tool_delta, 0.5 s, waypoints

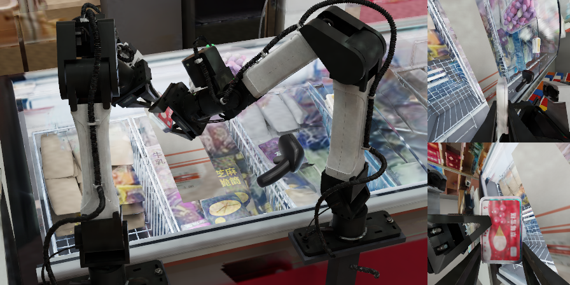R -107 814 1245, -68 57 46, 63 78 -3, 60. L -128 798 1288, 60 74 32, 79 -62 -5, 16. Camera 1351, 0 58 82, 100 0 0

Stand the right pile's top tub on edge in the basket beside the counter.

R500500500500500500526 L500500500500500500497
